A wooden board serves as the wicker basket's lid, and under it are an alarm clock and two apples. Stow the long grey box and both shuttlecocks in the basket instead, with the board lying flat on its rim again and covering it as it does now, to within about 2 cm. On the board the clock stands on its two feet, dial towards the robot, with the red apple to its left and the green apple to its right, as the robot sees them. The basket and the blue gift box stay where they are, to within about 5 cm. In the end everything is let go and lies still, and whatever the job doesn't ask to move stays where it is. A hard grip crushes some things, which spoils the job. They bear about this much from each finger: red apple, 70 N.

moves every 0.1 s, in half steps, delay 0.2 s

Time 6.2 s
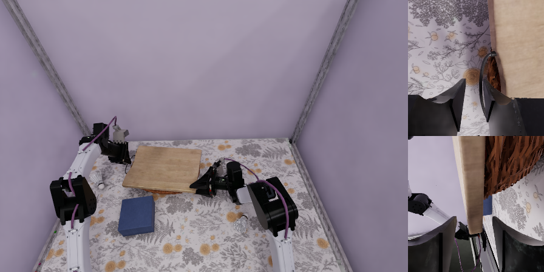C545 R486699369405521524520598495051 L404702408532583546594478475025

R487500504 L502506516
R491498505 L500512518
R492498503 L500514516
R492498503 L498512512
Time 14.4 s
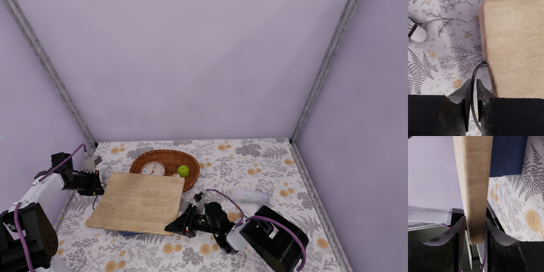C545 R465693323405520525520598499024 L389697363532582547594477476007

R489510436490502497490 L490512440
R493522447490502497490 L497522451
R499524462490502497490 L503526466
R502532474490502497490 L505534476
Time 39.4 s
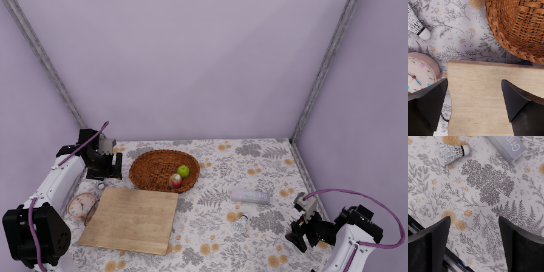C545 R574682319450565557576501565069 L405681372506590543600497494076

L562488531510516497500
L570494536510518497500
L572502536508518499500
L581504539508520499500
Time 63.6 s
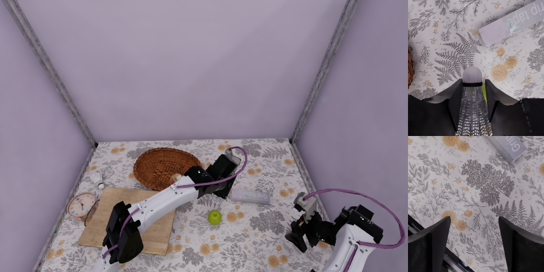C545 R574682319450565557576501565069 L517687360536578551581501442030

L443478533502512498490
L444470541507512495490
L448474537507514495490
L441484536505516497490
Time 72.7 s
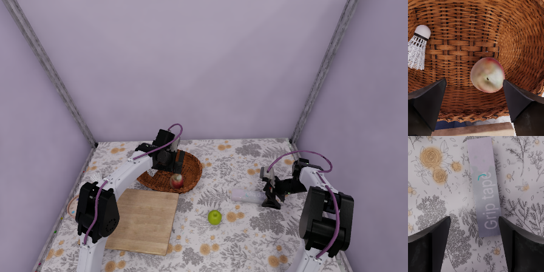C545 R561702360427565520527501596069 L461695390513585550597499476081

R487508508498486500500 L497512465492468503500
R490502499498490500500 L494514469494472503500
R493498495496494499500 L494516471493474505500
R494498497 L494518473493476505500
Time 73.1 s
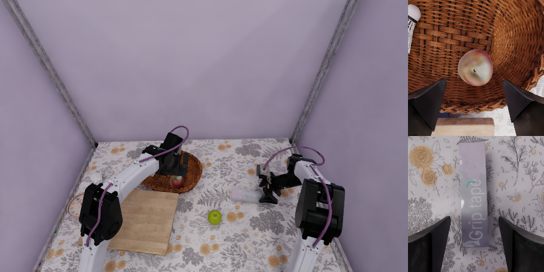C545 R559705365425565515520500598069 L465696386507587549599500488081

R494498497 L491522475493478505500
R494500497 L495524475493480505500
R495502495 L495526475493482505500
R496502497 L491524479493484505500
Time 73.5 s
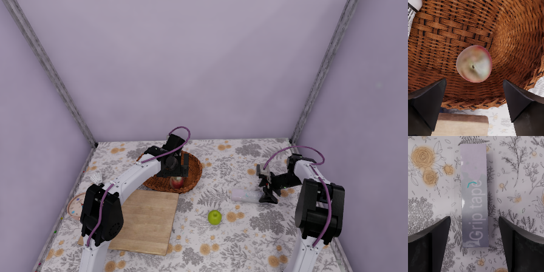C545 R559704364425564514519500598069 L466697384502587549600500496081

L488524482493488505500
L484524484493490505500
L484524486493492505500
L484524486493492507500
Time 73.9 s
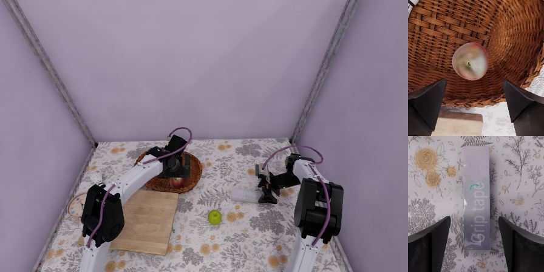C545 R558704364425565512517501598069 L467697383501587549600499499081

L486524484495492507500
L486522486495494505500
L489516490495494503500
L496504497
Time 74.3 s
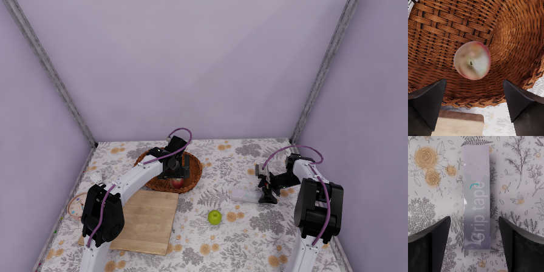C545 R558704364425565512517502598069 L466698382499588548600501501081

L501494504
L501494504
L501494504
L501494504
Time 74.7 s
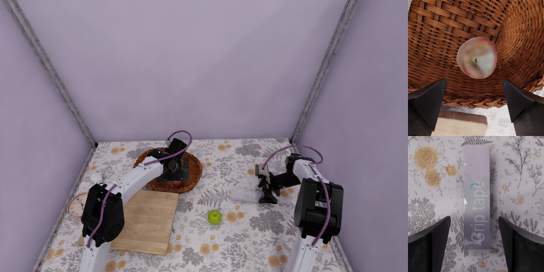C545 R558704364425565512517502598069 L465700380496589546600502504081

L504494503
L504494503
L504494503
L501494504
L501494504
L502494502
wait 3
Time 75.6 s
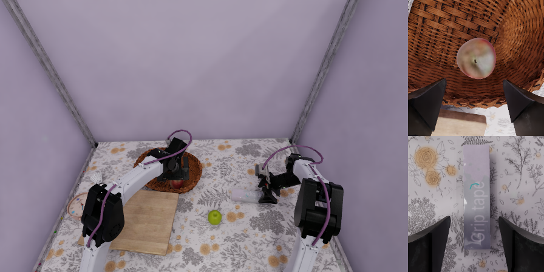C545 R558704364425565512517502598069 L465700381497588547600502504081

R485516506 L502524512
R470534512 L505546523
R458552512 L506570531
R453568504 L509592538
R462568499 L505602535
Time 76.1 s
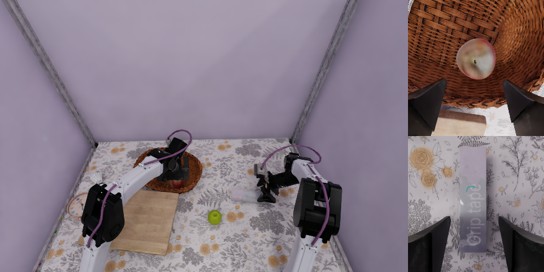C545 R556706366425565513516499599069 L465700381497588547600501504081

R473560502 L500598530
R485538504 L495572522
R492522503 L494552515
R496512497 L491544507
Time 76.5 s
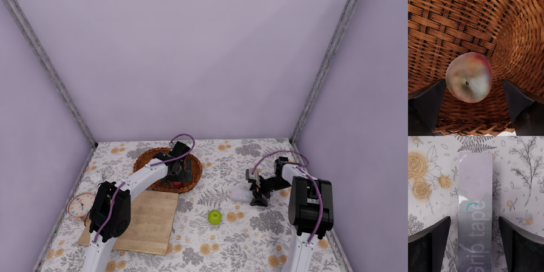C545 R550715366425566511516500599069 L467710386497588548600501504081

R497508494 L492544503495504503500
R495508489495502503491 L492544501495504503500
R496508487495502503491 L492544501495504503500
R495506489495502503489 L490542499494502503500
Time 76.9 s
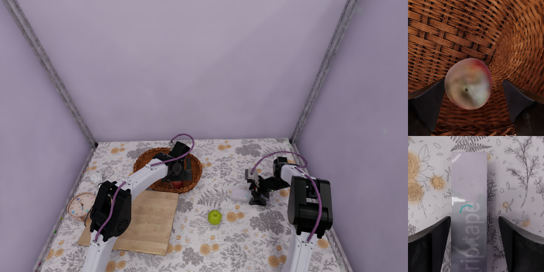C545 R550716368426566513516499599067 L467710387498587549600501504081

R495502493498502502495 L493534495494502503500
R496496499500500502460 L495518493496502501460
R498494500502500502460 L501502496498502500460
R498492502502500502460 L502492498500500498460
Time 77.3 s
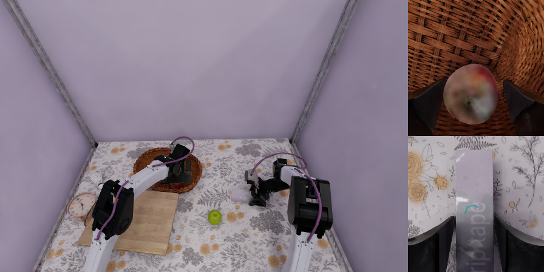C545 R550717366426566512517502598047 L466716387496588547600503503070

R498492502502500502460 L504488499500500498460
R494462501502500502460 L504466499500500498460
R488432500502500502460 L504444501500500498460
R484400502 L504412501
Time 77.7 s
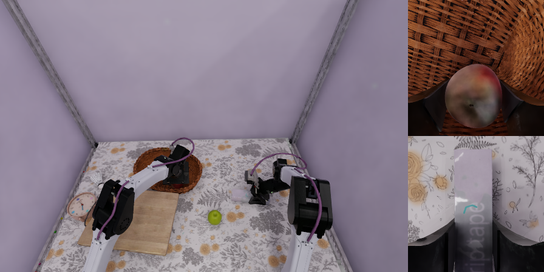C545 R550717366426566512518502598042 L466716387496588546600503502065

R481370507 L504382503
R486382514510500499490 L503372506506498499490
R491412507508500501490 L500384502
R494450497 L495404493
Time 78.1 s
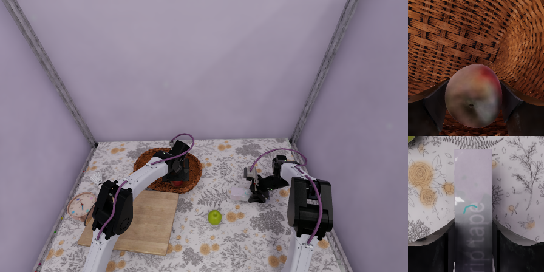C545 R548707366425566512517502598042 L467706388498589546600502502065

R497470495 L493426489
R498472502 L493438491
R497472506 L495448493
R499472508 L497452495
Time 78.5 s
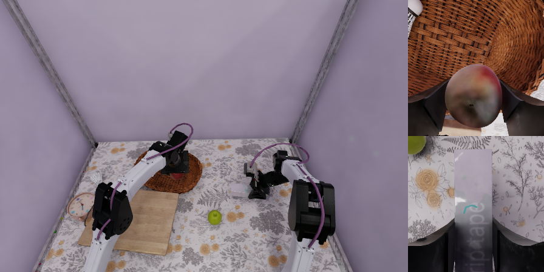C545 R547704365425566511517503598042 L467697388498588547600501502065

R499474508506500501490 L496458497
R497480506506500501490 L497466495
R498486502 L497468495
R498494502 L498466498
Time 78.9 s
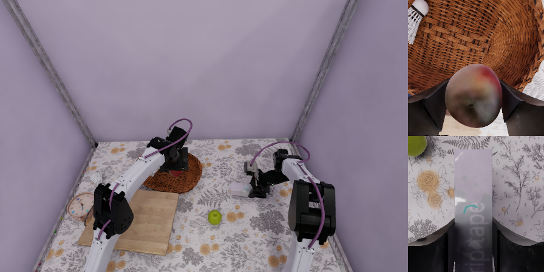C545 R547701366425565512517502598042 L467691387498589546600501502065

L498468500
R500504500 L498472500
R500506500 L498478498
R500504500 L498482498
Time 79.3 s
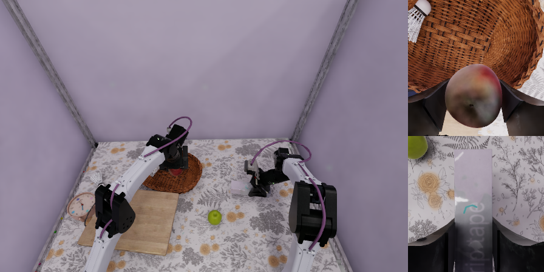C545 R547700366425565513518501598042 L467689387498589546600502502065

R500504500 L498484500
R500504500 L500482502
R500504500 L500484502
R500504500 L500486502
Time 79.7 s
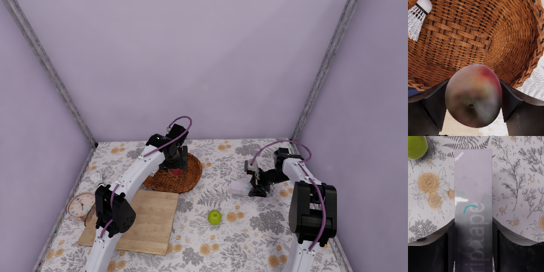C545 R547700366425565513518501598042 L467688387497589545600502502065

R500504500 L500494502
R500504500 L500496500
R500504500 L500496502
R500504500
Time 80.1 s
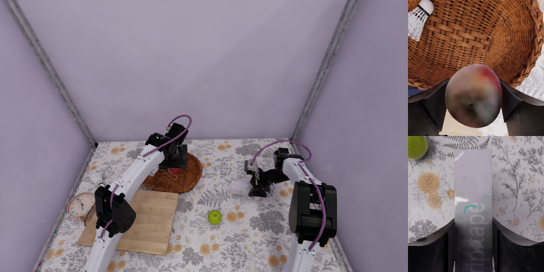C545 R547700366425565513517501598042 L466686387497588547600502502065

R500504500
R500504500
R500504500
R492476503500506502490 L473498508500498498490
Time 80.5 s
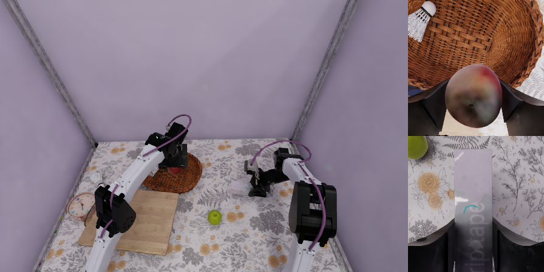C545 R547700366425565513517501598042 L466686388496588547600503503065

R485446506500512502490 L445494517500494498490
R483438506502512502490 L441494516
R473416517506516503490 L420480523505494497490
R464404525510520503490 L416466527509496495490
R455398532509524505490 L414454526511498493490
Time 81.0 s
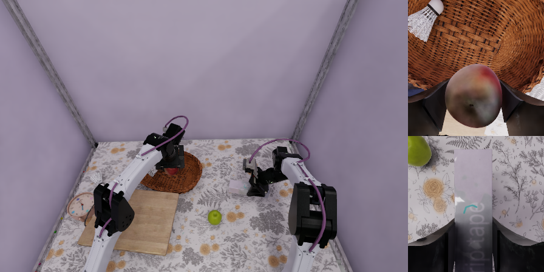C545 R544696366425565514522504598042 L459691389492590544600505508065

R464416527510520503490 L438444524513502492490
R457428534508524503490 L438442526515502492490
R450440542508526503490 L436450524513502494490
R437444550508528503490 L426456522511502493490
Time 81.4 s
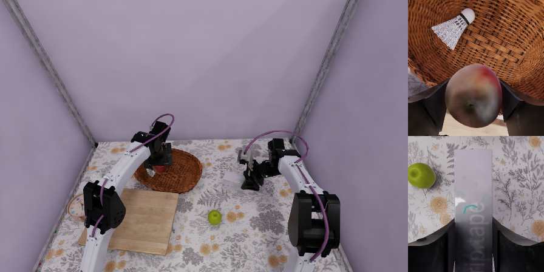C545 R537685368425563521529503596042 L446690393490589544599505513065

R451454546510526499490 L437460518511502495490
R453462550512528500490 L431460519511502495490
R452470556512530498490 L431458521513504496490
R439476560512532498490 L426454524513504494490
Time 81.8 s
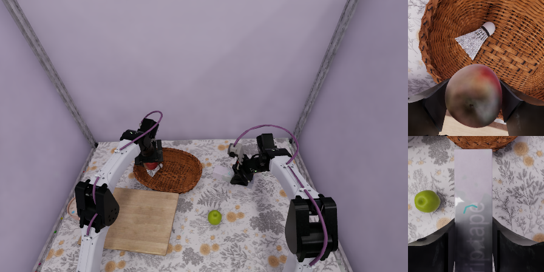C545 R527680371425561525535505593042 L436690396488589544599505516065

R449482551510528497490 L439454520513504494490
R450486556512528498490 L433456521513502494490
R451492562512532498490 L432456523515502496490
R442494571512534498490 L429456529515504496490
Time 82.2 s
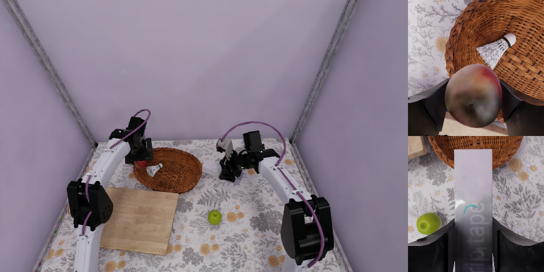C545 R516678374426560531542505590042 L425690399487589544598504520065

R449498564512528498490 L442458526515504496490
R448502570512530500490 L435460529515502496490
R447496579514532500490 L433468533515502496490
R436486586516534500490 L426476536513502496490
